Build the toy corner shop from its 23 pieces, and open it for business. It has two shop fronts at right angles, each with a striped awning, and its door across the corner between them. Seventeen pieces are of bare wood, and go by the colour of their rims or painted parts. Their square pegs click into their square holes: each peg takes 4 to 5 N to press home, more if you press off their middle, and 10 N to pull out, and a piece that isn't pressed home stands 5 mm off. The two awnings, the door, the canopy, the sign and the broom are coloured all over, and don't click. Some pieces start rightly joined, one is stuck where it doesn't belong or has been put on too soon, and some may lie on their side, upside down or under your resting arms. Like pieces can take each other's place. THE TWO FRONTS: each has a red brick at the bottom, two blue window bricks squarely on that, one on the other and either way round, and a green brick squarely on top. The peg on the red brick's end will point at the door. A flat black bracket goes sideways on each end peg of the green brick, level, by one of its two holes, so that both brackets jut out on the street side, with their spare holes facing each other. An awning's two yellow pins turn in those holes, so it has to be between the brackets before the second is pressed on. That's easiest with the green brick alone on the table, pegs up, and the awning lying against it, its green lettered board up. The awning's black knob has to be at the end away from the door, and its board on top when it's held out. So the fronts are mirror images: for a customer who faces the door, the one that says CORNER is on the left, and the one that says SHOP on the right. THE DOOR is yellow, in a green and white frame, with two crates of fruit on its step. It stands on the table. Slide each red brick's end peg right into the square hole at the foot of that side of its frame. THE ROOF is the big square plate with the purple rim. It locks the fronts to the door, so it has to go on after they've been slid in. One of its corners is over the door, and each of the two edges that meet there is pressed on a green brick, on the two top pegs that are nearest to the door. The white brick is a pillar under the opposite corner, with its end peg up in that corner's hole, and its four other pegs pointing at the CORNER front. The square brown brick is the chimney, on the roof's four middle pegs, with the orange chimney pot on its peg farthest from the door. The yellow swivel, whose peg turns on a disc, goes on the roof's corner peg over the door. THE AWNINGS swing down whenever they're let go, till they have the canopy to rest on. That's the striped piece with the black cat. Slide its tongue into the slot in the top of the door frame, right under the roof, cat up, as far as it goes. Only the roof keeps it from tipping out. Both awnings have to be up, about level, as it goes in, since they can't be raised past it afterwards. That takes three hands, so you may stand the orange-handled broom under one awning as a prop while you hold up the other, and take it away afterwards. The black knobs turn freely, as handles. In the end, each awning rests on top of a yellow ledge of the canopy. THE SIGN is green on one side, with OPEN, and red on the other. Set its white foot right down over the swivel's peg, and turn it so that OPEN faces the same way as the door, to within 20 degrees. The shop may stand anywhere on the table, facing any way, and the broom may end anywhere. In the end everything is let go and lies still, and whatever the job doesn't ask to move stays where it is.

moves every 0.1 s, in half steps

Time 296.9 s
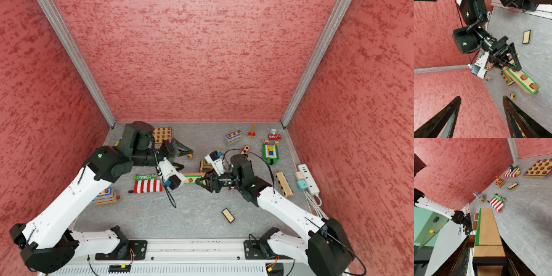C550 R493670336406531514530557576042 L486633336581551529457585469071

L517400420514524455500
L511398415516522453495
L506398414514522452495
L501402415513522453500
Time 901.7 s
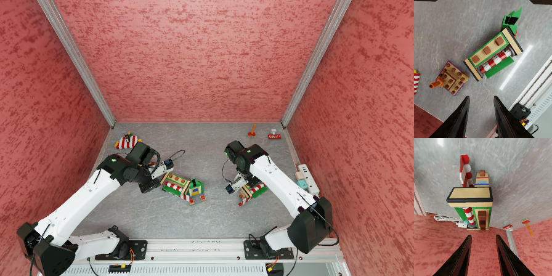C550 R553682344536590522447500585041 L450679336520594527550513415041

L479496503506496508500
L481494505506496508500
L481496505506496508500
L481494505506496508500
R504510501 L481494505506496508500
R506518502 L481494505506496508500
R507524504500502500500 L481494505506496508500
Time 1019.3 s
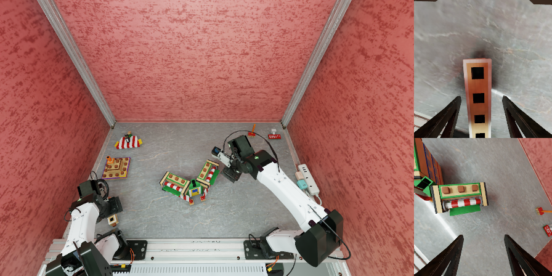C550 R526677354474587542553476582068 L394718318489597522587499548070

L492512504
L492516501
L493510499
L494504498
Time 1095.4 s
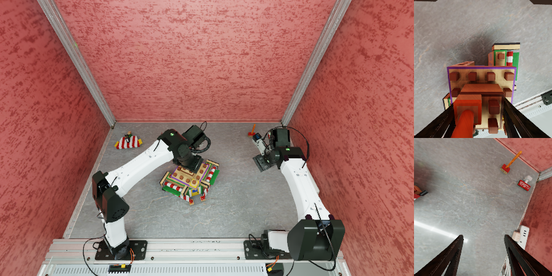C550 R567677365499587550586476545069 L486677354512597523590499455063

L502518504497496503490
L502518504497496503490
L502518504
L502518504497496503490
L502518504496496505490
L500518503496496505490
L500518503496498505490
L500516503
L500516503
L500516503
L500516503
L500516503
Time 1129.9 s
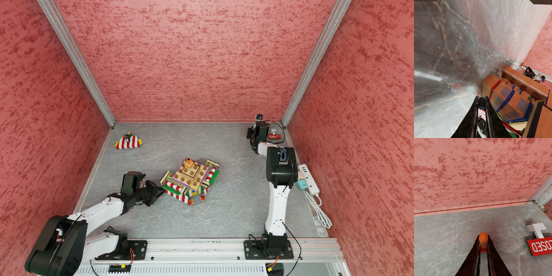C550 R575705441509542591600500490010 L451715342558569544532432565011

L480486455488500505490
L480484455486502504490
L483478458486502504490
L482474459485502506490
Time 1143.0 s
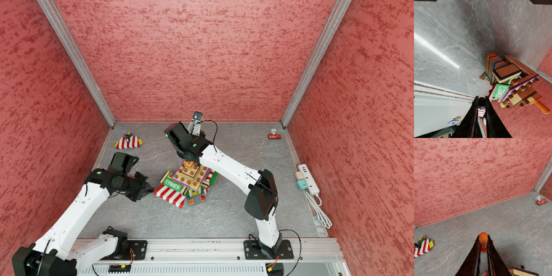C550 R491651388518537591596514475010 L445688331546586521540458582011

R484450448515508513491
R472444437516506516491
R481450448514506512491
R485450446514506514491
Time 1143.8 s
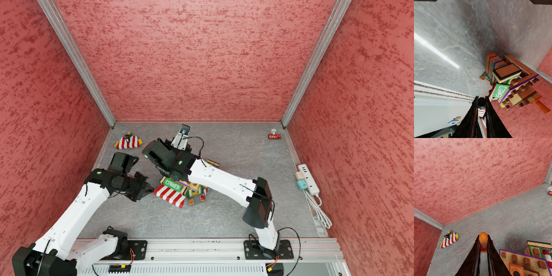C550 R476645370510529595593533481010 L445688331546586521540458582011

R490468440511504515491
R485470430511502515491
R492474444509502510491
R492480441509502510491
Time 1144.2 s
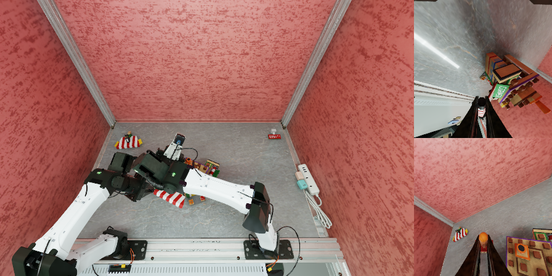C550 R469644359504526597590541485010 L445688331546586521540458582011

R493484440508502509491
R491490430508500509491
R496492442506500505491
R496502442506498505491
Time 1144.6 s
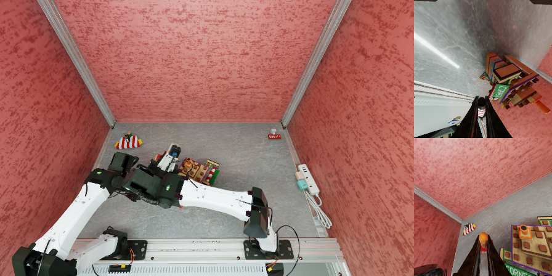C550 R464643348498524597586550490010 L445688331546586521540458582011

R498512443505498504491
R495518434503496503491
R499504445505496504491
R500510443504496501491
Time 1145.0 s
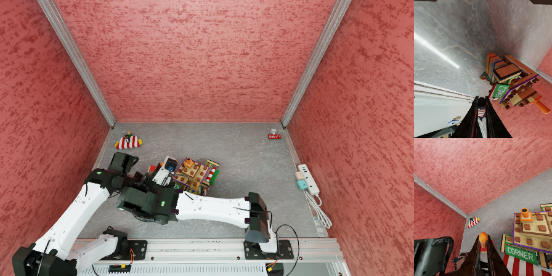C550 R459648338491523597584553495010 L445688331546586521540458582011

R506522445501496498491
R503524437502494501491
R505520447500494497491
R498536433496486492491
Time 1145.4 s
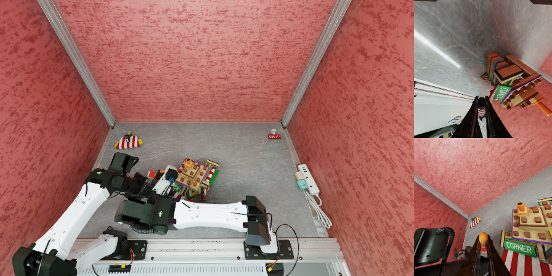C550 R460650333493518598582557495010 L445688330546587520540460583011

R490554419489480488491 L503498505
R483572402484472484491 L503498505
R477568406481470482491 L504494511505502497490
R475588396475464474491 L506492518509500495490
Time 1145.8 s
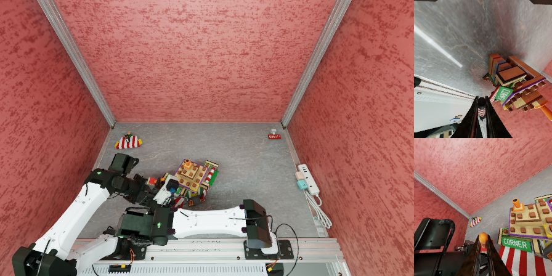C550 R459654324488517598582558500010 L444689329544588517540463584011

R478600401472466474491 L509490520511502493490
R500604435477478471491 L508492515508502494490
R506592461479486472491 L508492515508502494490
R514586470484490469491 L510492516508502494490
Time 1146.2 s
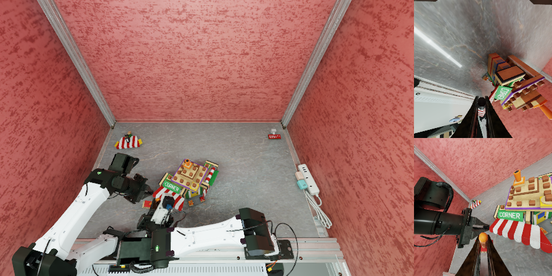C550 R456666312477528593584553505010 L445689329545588517540463584011

R521588471488492464491 L508492515508502494490
R530596467491492461491 L508492515507502495490
R526576475494494464491 L508492515507502495490
R533578483496496461491 L508492515507502495490
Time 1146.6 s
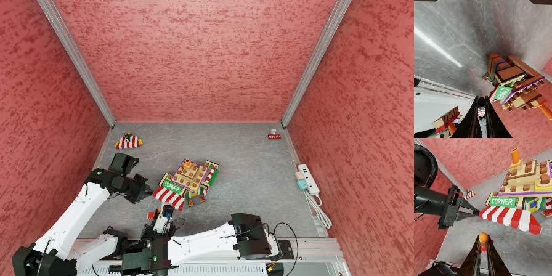C550 R457679307476535591590544506010 L445689329545588517540463584011

R539578491497498456491 L508492515507502495490
R543580492498498452491 L508492515507502495490
R545584496501498446491 L508492515507502495490
R546576502504498446491 L507492514507502495490
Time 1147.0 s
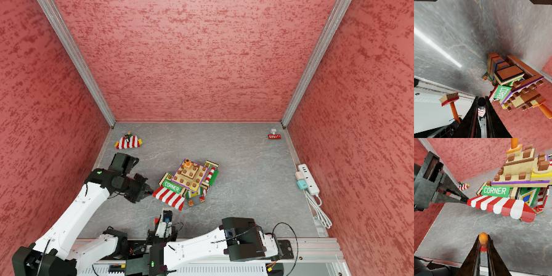C550 R459690306481540590595529507010 L445688329545587518540462583011

R545562506504500449491 L508494512507502495490
R542550512507500451491 L505496509505502497490
R538538514507500454491 L505498507
R536530517509500458491 L503498505
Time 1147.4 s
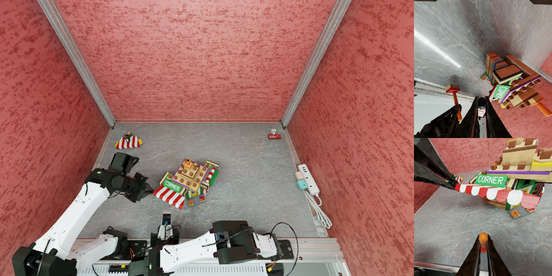C550 R462699306487541590599515507010 L445688330546587519540461583011

R533518517507500464491 L505498504
R529512519507500470491 L505498504
R526506525506500474491 L505498504
R525508529506500474491 L502498504
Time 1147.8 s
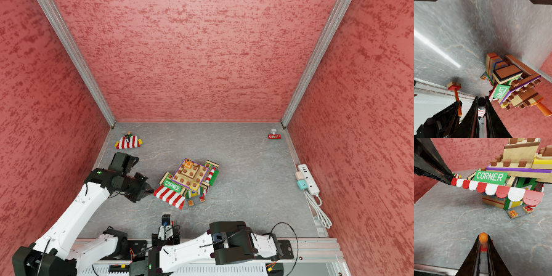C550 R463701306489541591599510508010 L445688330546587519540461583011

R524510530505500475491 L502498504
R520508529505500478491 L502498504
R518504525505498481491 L503498503
R517500520504498483491 L503498503
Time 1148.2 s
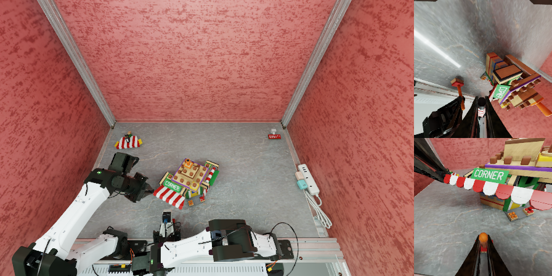C550 R464704309490541591599507508010 L445688330546587519540461583011

R517496514504498483491 L505498504
R515488513504500485491 L503498503
R517488511504500485491 L503498503
R518488513504500485491 L502498504
R518488513504500485491 L503498503
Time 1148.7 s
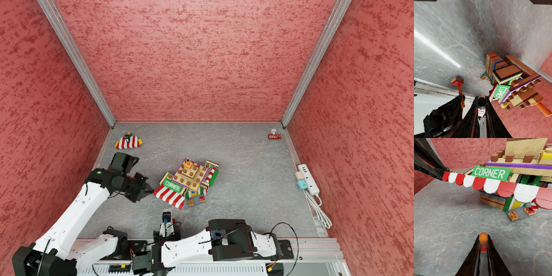C550 R463704309489541591599507508010 L445688330546587519540461583011

R519488511504500485491 L503498503
R519488511506500484491 L505498504
R521486512506500484491 L503498503
R521488512506500484491 L502498504
R521488512506500484491 L502498504
R521488512506500484491 L503498503
R521486512506500484491 L505498504
R521486512506500484491 L503498503
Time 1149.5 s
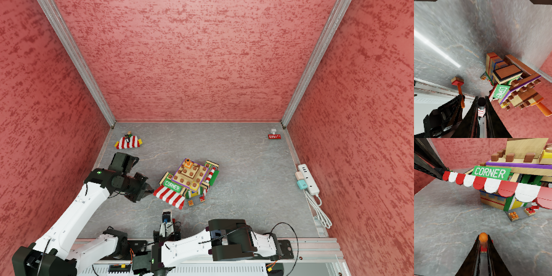C550 R463704310489541591599507509010 L445688330546587519540460583011

R519486511504500485491 L502500504
R519486511504500485491 L502498504
R519486511504500485491 L503498503
R519486511504502485491 L503498503
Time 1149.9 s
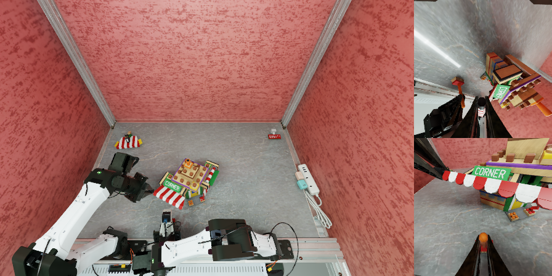C550 R463704310490541591599506509010 L445688330546587519540460583011

R518486510503502487491 L503498503
R518486510505502488491 L503498503
R515486510505502488491 L503498503
R515486510503500490491 L503500503
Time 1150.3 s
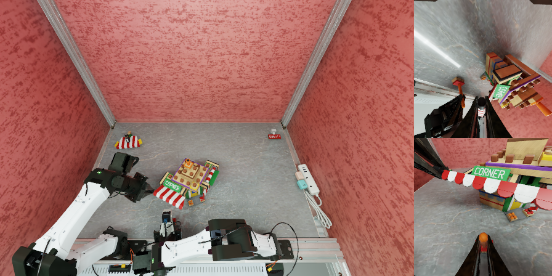C550 R464704310490541591600504509010 L445688331546587520540460582011

R514486509503500490491
R514486509503502490491
R514486509503502490491
R514486509503502490491
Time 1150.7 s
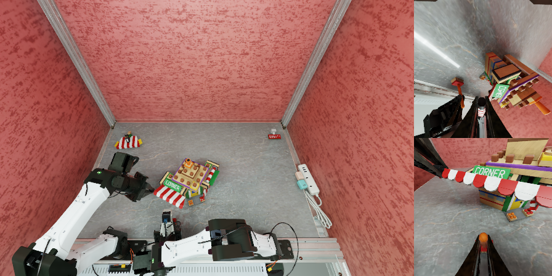C550 R464704310490541591600504509010 L446688331547586520540459582011

R514486509503500490491
R514486509505500491491
R514486509504502493491
R514486509504502493491
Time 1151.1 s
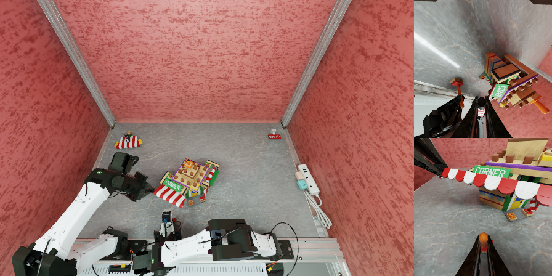C550 R464704310490541591600504509010 L446687331547586521540458582011

R514486509504502493491 L500502497
R514486509505500491491 L500502497
R514486509505500491491 L498502496
R512486507504500493491 L498502496
R512486507504502493491 L498504496
R512486507504502493491 L500502497
R512486507504502493491 L500502497
R509486508504500493491 L500504497
R509486508502500494491 L500502497
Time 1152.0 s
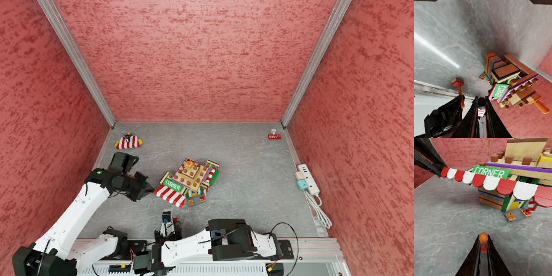C550 R465704310491541591600502509010 L446687331547586521540458582011

R508486506502500494491 L498502496
R508486506 L498502496
R508486506 L498504496
R508486506 L500504497
R508486506 L500504497
R508486506504500495491 L500502497
R508486506 L500502497
R508486506 L498504496
R508486506 L498504496
R506486505 L498502496
R506486505 L500504497
R506486505 L498504496
R506486505 L498502496
R506486505 L500504497
R506486505 L500504497
R505486504 L500502497
R503488503 L498504496
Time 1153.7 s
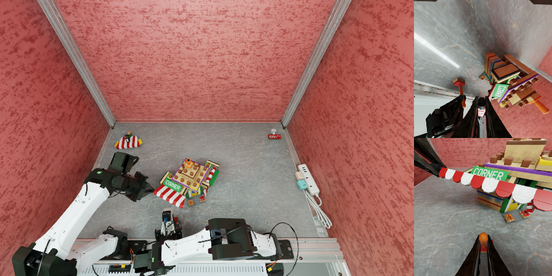C550 R465704311492540591600500508010 L446687331547586521540458582011

R502488501 L498504496
R502488501 L498504496
R502488501 L500504497
R502488501 L500502497
R502488501 L498504496
R502488501 L498504496
R502490501 L500504497
R502494501 L500504497
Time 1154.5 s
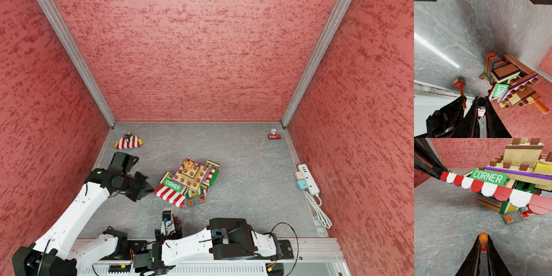C550 R465703311492540591600500509010 L446687331547586521540458582011

L498502496
L498502496
L498504496
L500504497
R499502510 L500502497
R496504520498502499491 L498504496
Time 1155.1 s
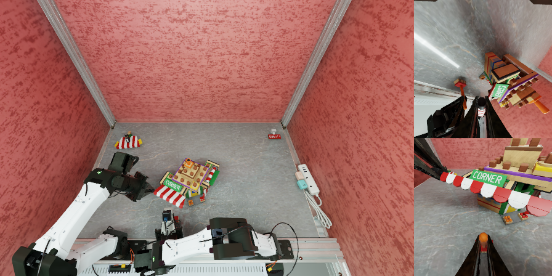C550 R466703312493539592600499509010 L446687331547586521540458582011

R491504529497502500491 L498504496
R486502533495500503491 L498504496
R483504530495498503491 L498504496
R483506527493498505491 L498504496
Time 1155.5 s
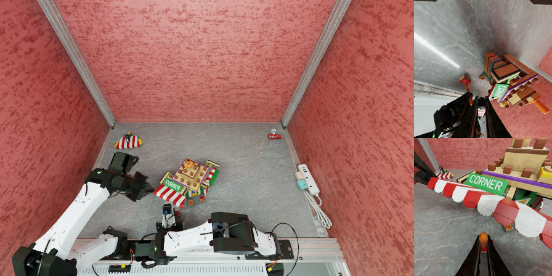C550 R466703318495540592600497507010 L446687331547586521540458582011

R481506513493498505491 L500502497
R483510512492498504491 L500502497
R482510509492498504491 L498504496
R483512512491498505491 L498504496
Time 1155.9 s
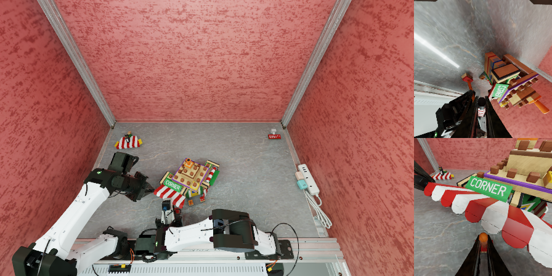C550 R465703321495539592600496507010 L446687331547586521540458582011

R484514510491498505491 L498504496
R485518506491498505491 L498504496
R486520498491498505491 L500502497
R487520494489498507491 L500504497
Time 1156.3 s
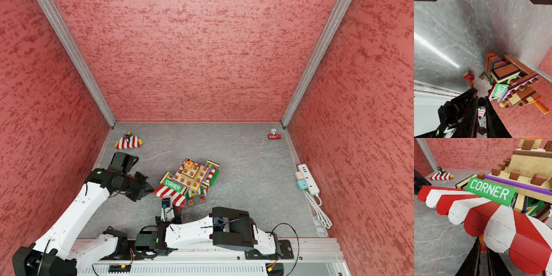C550 R465703323495540592600496507010 L446687331547586521540458582011

R488524493489498507491 L500502497
R489526494491498505491 L498502496
R489524494491498505491 L498504496
R489522494491498505491 L498504496
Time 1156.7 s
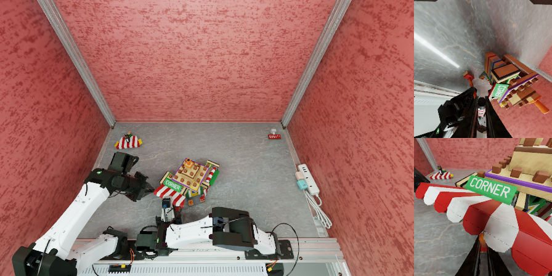C550 R465704323495540592600496507010 L446687331547586521540458582011

R489520494491498505491 L498504496
R489520494491498505491 L498504496
R489518494491498505491 L498502496
R489518494492500506491 L500502497
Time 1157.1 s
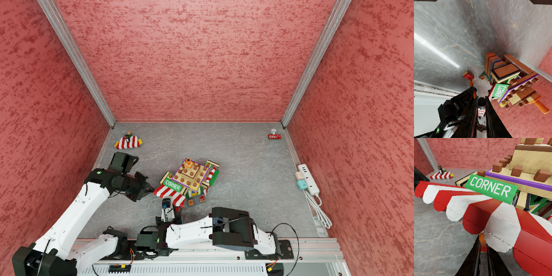C550 R465704323495540592600496507010 L446687331547586521540458582011

R489516494492500506491 L500502497
R489516494492500506491 L500502497
R489516494491500505491 L498502496
R489516494491500505491 L498502496
R489516494491500505491 L497502497
R489516494491500505491 L498502496
R489516494491500505491 L498502496
R488514495493500505491 L500502497
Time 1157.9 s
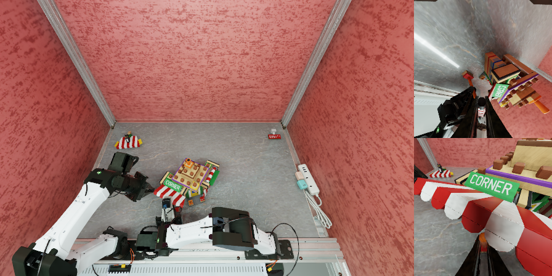C550 R465705322494542591600497508010 L446687331547586521540458582011

R490512497496500505491 L498502496
R491508498 L498502496
R493508499 L498502496
R493508499 L498502496
R493508499 L498502496
R493508499 L498502496
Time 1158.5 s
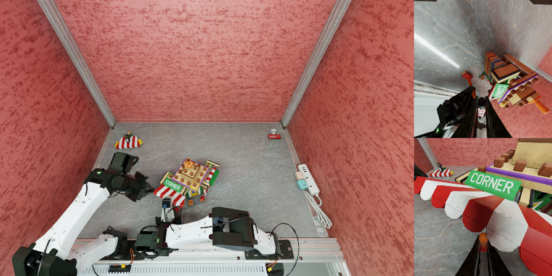C550 R464705322494543590600497508010 L446687331547586521540458582011

R493508499 L500502497
R493508499 L500502497
R496508499
R497508500 L497502497
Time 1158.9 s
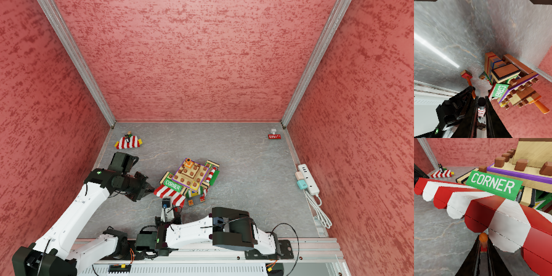C550 R464705322493543590600499508010 L446687331547586521540458582011

R497508500 L497502497
R498508499
R498508499 L500502497
R498508499
R498508499
R498508499 L497502497
R498508499
R500508500
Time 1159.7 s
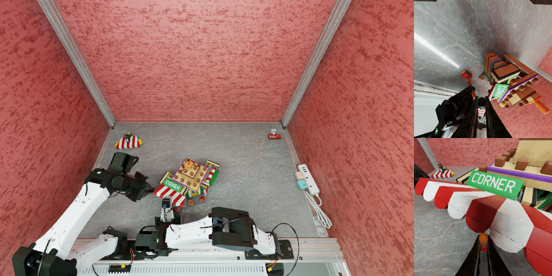C550 R463705322493543590600500507010 L446687331547586521540458582011

R500506500
R500502500
R500498500
R500498500498500499519
R502498501500500497519
R504500501500500497515
